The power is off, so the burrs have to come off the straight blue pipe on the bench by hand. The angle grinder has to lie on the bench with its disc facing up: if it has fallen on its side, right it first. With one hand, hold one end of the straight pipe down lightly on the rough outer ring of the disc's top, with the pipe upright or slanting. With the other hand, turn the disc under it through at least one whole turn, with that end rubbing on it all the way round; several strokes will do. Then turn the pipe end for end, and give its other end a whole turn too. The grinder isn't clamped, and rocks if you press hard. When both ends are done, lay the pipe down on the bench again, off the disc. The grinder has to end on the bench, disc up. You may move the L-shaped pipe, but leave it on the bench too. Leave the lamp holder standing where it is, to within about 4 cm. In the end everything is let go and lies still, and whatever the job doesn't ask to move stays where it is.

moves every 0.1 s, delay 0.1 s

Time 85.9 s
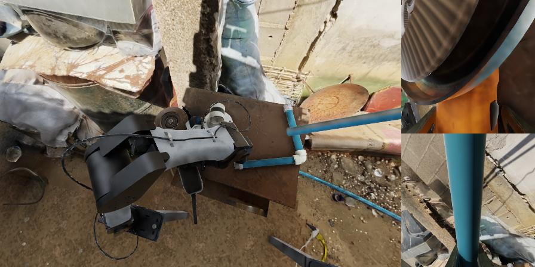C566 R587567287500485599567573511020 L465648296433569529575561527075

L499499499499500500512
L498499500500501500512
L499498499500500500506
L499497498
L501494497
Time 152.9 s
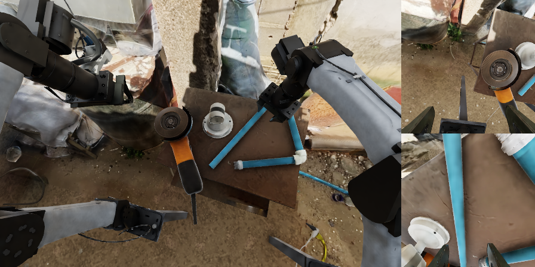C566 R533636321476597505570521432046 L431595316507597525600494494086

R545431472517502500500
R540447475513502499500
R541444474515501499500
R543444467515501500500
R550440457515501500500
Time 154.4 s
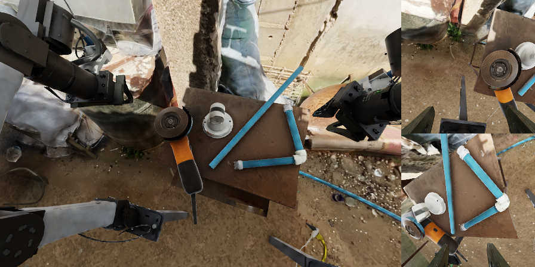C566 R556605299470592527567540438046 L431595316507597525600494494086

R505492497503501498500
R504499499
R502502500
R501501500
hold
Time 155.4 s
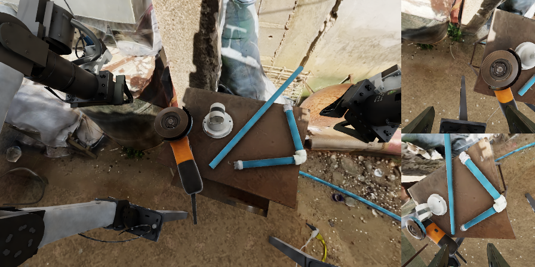C566 R557603298472591530567541438046 L431595316507597525600494494086

hold
hold
hold
hold
hold
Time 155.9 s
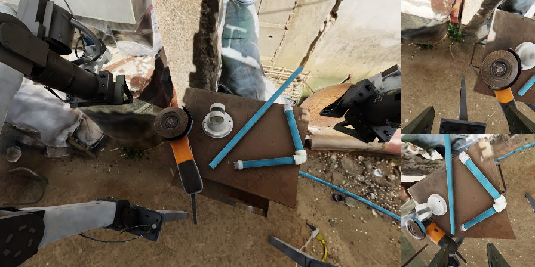C566 R557603298472591530567541438046 L431595316507597525600494494086

hold
hold
hold
hold
hold
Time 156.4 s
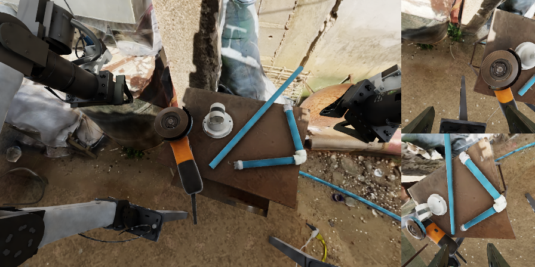C566 R557603298472591530567541438046 L431595316507597525600494494086

done
